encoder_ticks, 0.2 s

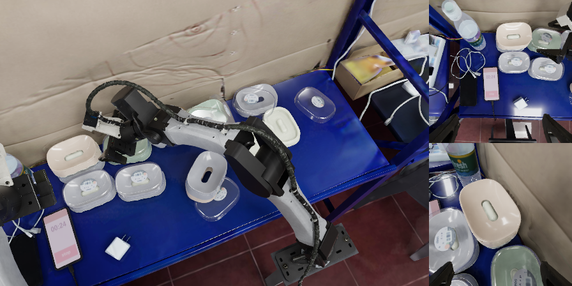R joints 35 130 102 -15 -24 -20, 452 154 118, 32 72 -62, 91 -41 0, 92. L joints 14 78 98 -83 5 11, 281 300 313, 46 1 -89, 1 -100 -1, 93. Camera -41 45 922, 42 -17 -89, -38 -93 0
2450,3524,3212,1880,1778,1821,92,2202,2936,3164,1105,2110,2178,93

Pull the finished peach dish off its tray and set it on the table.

2460,3553,3264,1848,1775,1815,93,2202,2936,3164,1105,2110,2178,93
